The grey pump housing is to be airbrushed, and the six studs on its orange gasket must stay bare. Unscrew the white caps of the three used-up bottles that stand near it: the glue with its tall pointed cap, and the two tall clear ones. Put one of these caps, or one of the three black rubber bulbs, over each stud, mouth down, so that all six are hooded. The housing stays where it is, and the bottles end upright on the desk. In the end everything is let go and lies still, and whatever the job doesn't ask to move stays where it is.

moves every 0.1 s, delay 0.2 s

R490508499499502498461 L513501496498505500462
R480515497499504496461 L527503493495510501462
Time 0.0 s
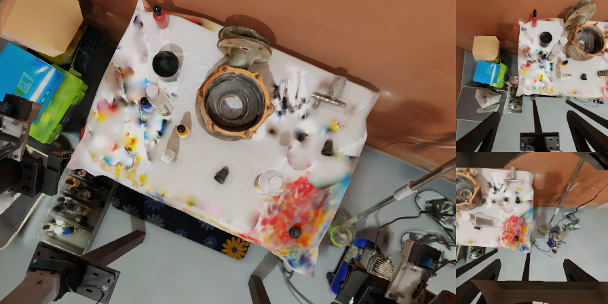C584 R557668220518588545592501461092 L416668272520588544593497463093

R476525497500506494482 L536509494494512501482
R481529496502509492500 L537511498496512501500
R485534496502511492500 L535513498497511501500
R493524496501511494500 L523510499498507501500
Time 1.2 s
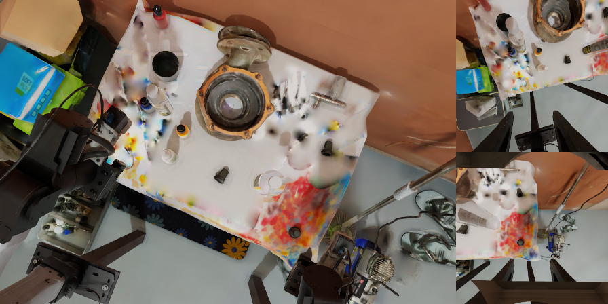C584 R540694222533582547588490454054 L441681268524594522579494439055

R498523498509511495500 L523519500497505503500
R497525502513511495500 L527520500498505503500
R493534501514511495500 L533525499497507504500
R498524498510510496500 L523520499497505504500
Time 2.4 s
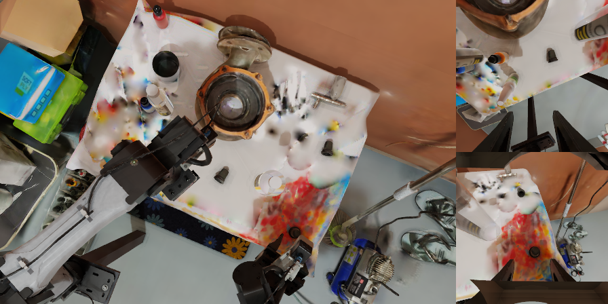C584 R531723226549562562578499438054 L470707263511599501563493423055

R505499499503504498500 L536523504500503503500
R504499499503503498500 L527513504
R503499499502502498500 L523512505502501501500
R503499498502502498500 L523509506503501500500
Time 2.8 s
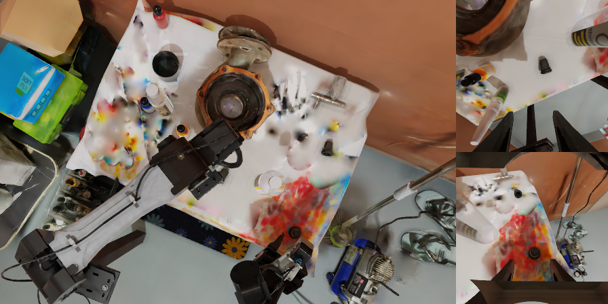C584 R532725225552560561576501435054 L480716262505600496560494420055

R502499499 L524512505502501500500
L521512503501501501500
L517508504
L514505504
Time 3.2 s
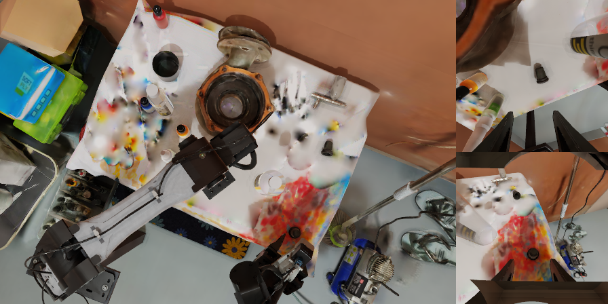C584 R532724225553558561575501434054 L485721262502600496559496419055

L512504504502501499500
L512505504
L513506504502501500500
L512506504
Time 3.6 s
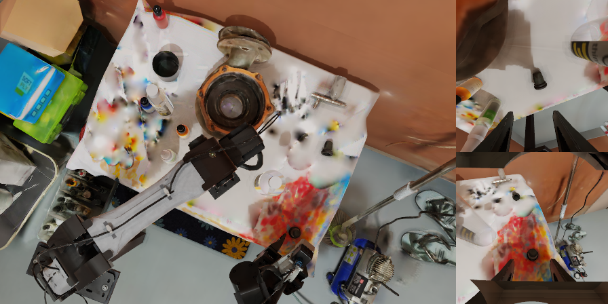C584 R533724225554557562575501434054 L488725262500600495559496419055

L512506504
L510504504
L510501504
L509499504
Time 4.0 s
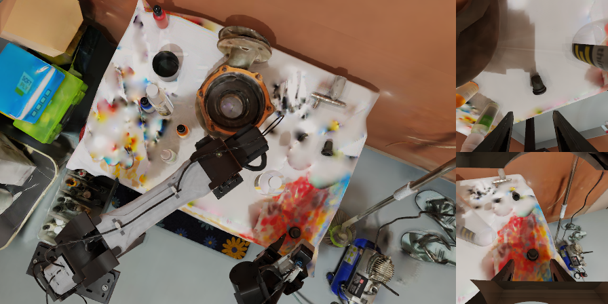C584 R533724225554557562575501434054 L489727262498600495558497419055

L509498504
L509498504
L509498505
L507499503
L504500502
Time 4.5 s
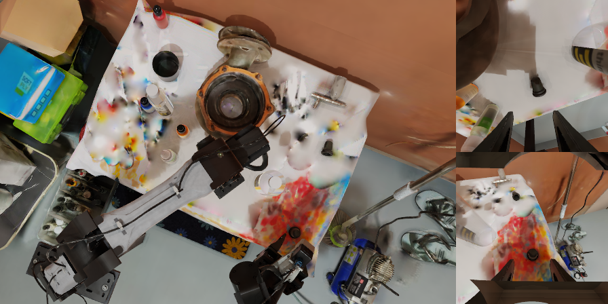C584 R533724225554557562575501434054 L490727262499600495558497419055

hold
hold
hold
hold
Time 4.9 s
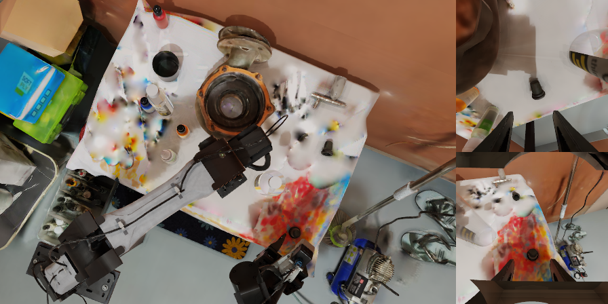C584 R532724225554557562575501434054 L491727263500600497558497419055

hold
L503509499500501501500
L505517499500503501500
L504524498499503501500
L500527496499504501500
L494527495498503503500
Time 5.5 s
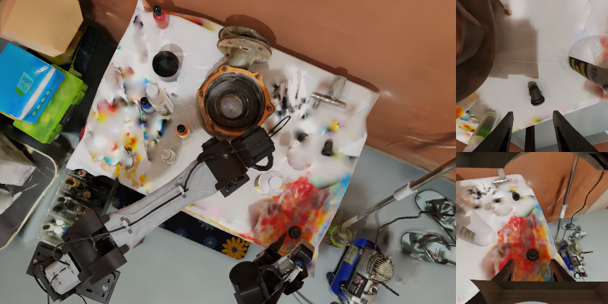C584 R532724225554557562575501434054 L494730264501600498557498418055

L490528493497503504500
L491526493497503504500
L491523493497502504500
L491520493497502503500
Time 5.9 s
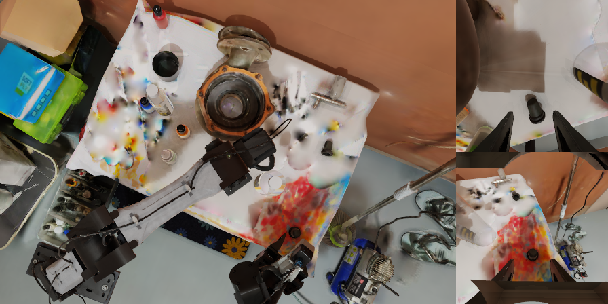C584 R532724225554557562575501434054 L495737264502600499556498417055

L491517494498502503500
L491513493497502503495
L491510494497502503495
L491509494497502503494
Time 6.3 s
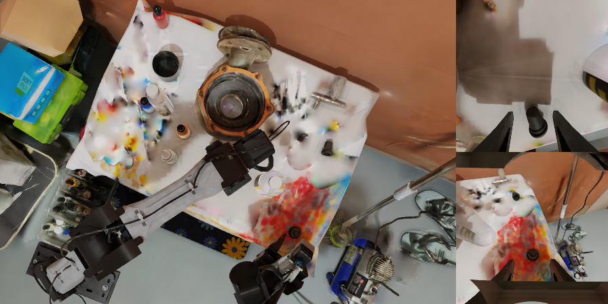C584 R532724225554557562575501434054 L495741264502600499556498417055

L491509494497502503494
L491508494498502503494
L491508494498502503494
L494506495498502502494
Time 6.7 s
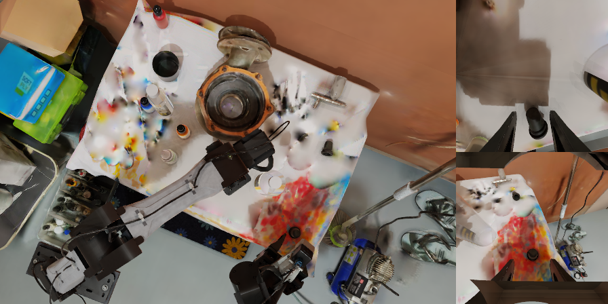C584 R532724225554557562575501434054 L495741264502600498556498417046

L497502497499501501494
L498501498499501501494
L499501499499500501494
L499500499500500500494
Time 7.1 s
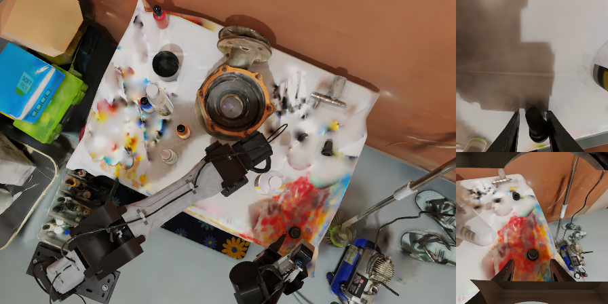C584 R532724225554557562575501434054 L493743263500600497555498416038

L499500499500500500494
L499500499500500500494
L501499500500500500494
L501498501500500500494
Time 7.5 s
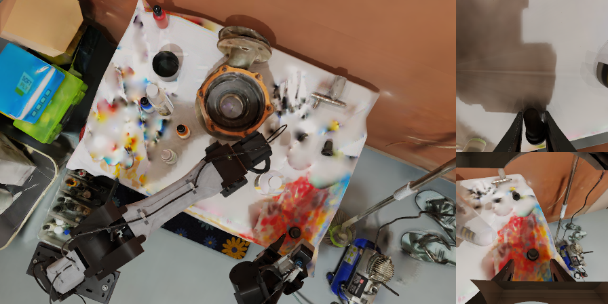C584 R532724225554557562575501434054 L492743263499600497555498416028

L501498501500500500494
L501498501500500499494
L502498501500500499495
L501498501500500500495
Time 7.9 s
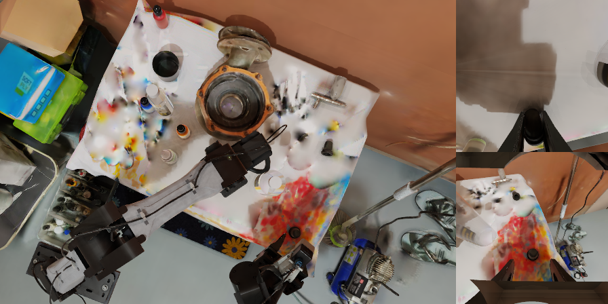C584 R532724225554557562575501434054 L492743263499600497555498416024

L501488501502500498507
L502477502503500496500
L503464505508500491500
L505450508513500485500
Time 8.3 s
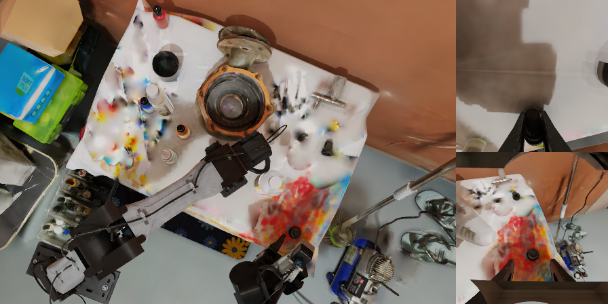C584 R532724225554557562575501434054 L492743262499600496555498416023

L506439511517500481500
L505436514519500481500
L503442516518499482500
L501449517517498484500
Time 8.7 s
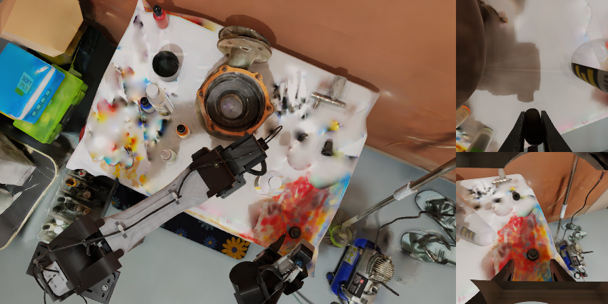C584 R532724225554557562575501434054 L494735264510599505554499416023

L500452520517497484500
L500452522518496484500
L498452526518495484500
L497453528517494484500
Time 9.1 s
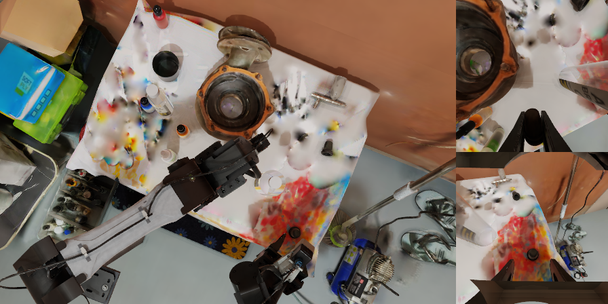C584 R532724225554557562575501434054 L499719270532592524555503416023

L497455531517493484500
L497458532517493484500
L497462534517492485500
L497465535517492485500
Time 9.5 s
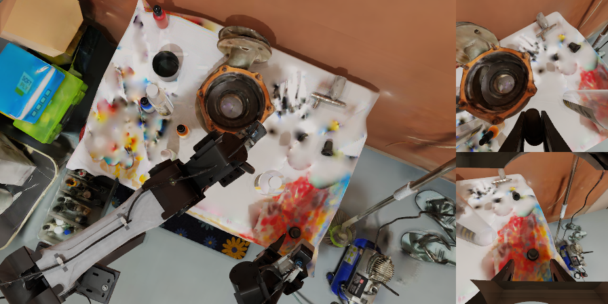C584 R532724225554557562575501434054 L502707279547578541560507420023

L497469536517491485500
L496474538516491486500
L496484538515491487500
L496496535513492489500
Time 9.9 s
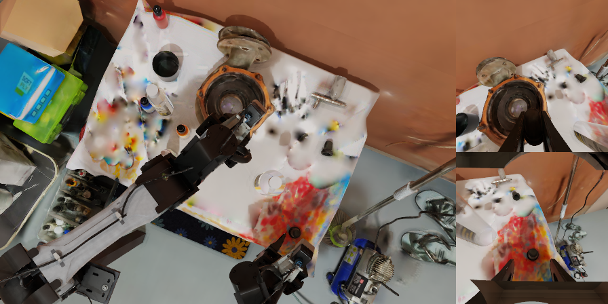C584 R532724225554557562575501434054 L506698291557558558567509426023

L494512527508493495500
L493522522505494498500
L494518519505494497500
L494514517505495496500
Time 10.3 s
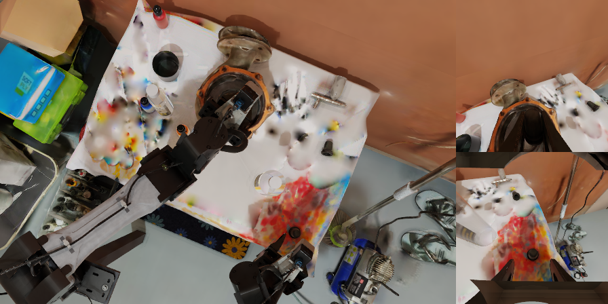C584 R532724225554557562575501434054 L507693301560540569572509432023

L493513514504495497500
L492513512502496499500
L492512510502496499500
L493511510502497499500
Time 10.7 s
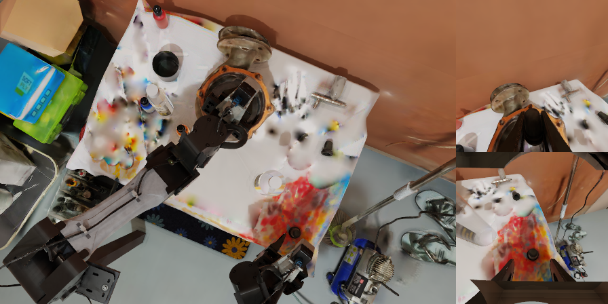C584 R532724225554557562575501434054 L508696306560531574575509435023

L493513509502497499500
L492514509502497499500
L492513508502497499500
L492510506501497500500
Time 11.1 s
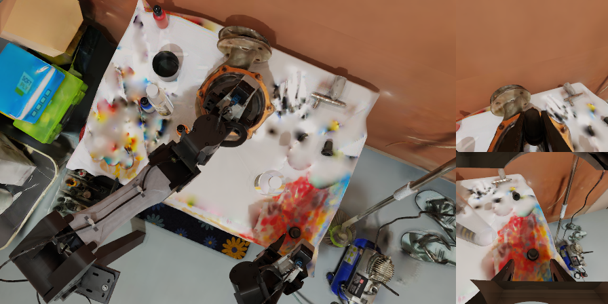C584 R532724225554557562575501434054 L508698308560527575577508436023

L492508504
L492505503
L492505503
L493505503
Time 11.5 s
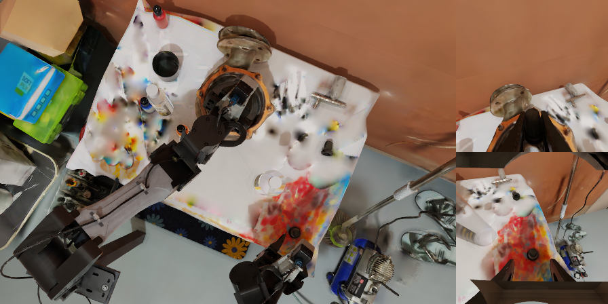C584 R532724225554557562575501434054 L508699309560526576577508437023

L494503503
L496501502
L498501501
hold
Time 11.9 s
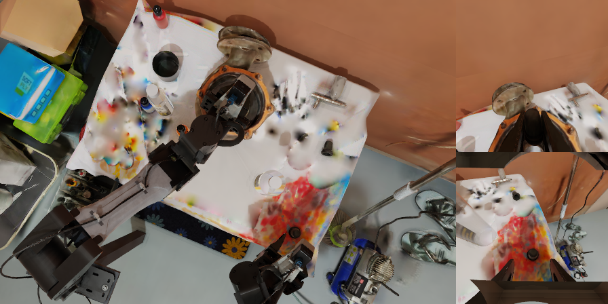C584 R532724225554557562575501434054 L507700310558526577578509438023

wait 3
L509503511
L519507522
L526508530
L526505528
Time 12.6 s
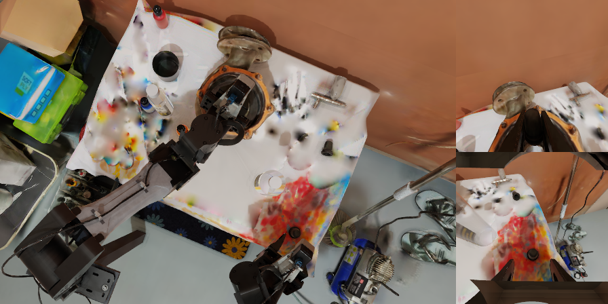C584 R532724225554557562575501434054 L507702311558526577578509439023

L520496519
L515495513
L512497511
L509498508
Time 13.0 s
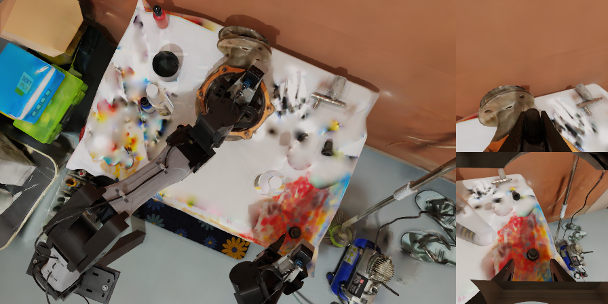C584 R532724225554557562575501434054 L513708319556528578579510439023

L507499505
L506495503
L506493502502501498500
L505496502
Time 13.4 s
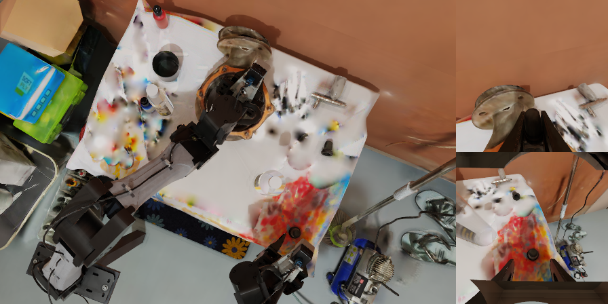C584 R532724225554557562575501434054 L514711320556528578579510439023

L505499501
L504502501
L504504500
L503506499
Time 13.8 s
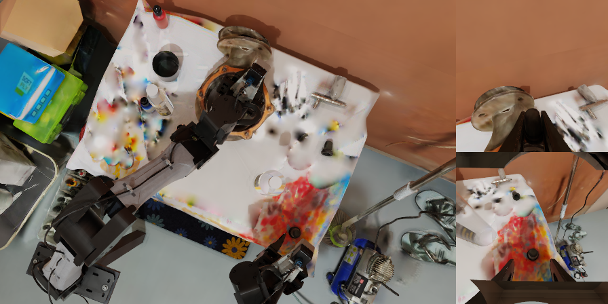C584 R532724225554557562575501434054 L515711321556527578579510440023

L502509499
L502509498
L502512498
L502512498
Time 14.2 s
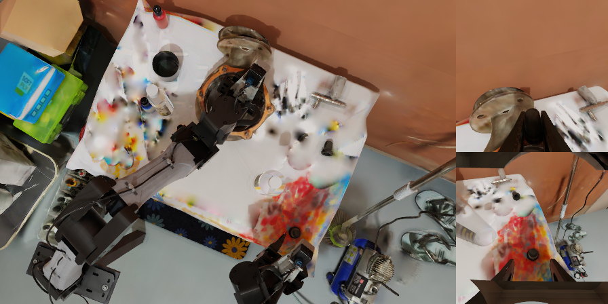C584 R532724225554557562575501434054 L515711321557525578579509440023

L502512498
L502512498
L502511498
L502509498
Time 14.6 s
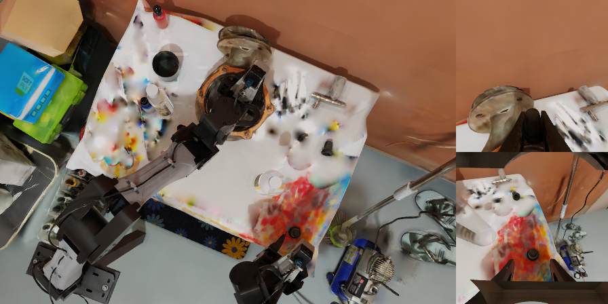C584 R532724225554557562575501434054 L515712321557524579579509440023

L502507498
L502507498
L502506498
L501504499
